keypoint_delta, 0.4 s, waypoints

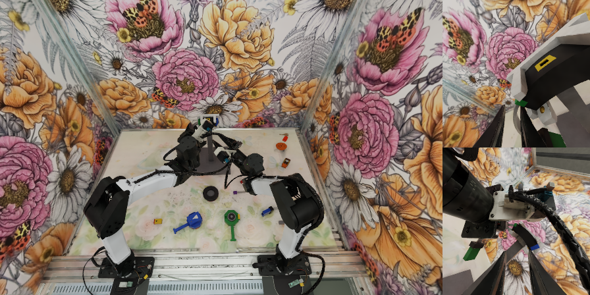R -16 594 542, -73 -34 60, 61 -72 33, 35. L -124 582 602, -10 -2 99, 72 69 9, 24. Camera 887, 0 77 64, 100 0 0

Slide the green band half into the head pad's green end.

R500500500497503499503497501 L486515502499502500481511497
